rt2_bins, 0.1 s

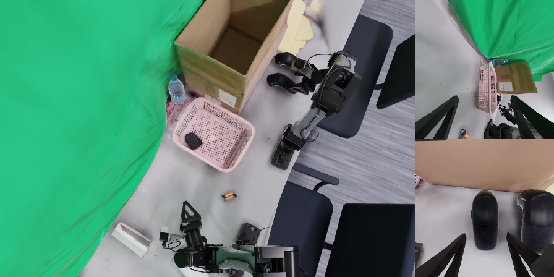R 87 -497 73, 67 9 -73, 8 -100 -5, 73. L 265 191 118, 69 -69 -21, -1 -31 95, 91. Camera 171 189 1200, 12 -25 -96, -90 -44 0

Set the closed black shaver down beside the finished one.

0 128 127 135 126 128 128 51 128 128 128 128 128 128 1
